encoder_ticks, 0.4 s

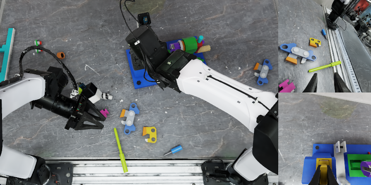R joints 46 101 73 -22 23 24, 373 -19 150, 69 16 -71, 23 -97 0, 10. L joints -12 95 41 -58 67 79, 153 115 94, -33 -87 -36, -84 10 53, 30. Camera 3 6 815, 32 -1 -95, -1 -100 1
2569,3196,2879,1803,2308,2316,10,1913,3126,2509,1382,2806,2950,30

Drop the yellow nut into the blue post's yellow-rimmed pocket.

2569,3204,2867,1824,2309,2317,7,1913,3126,2509,1382,2806,2950,30
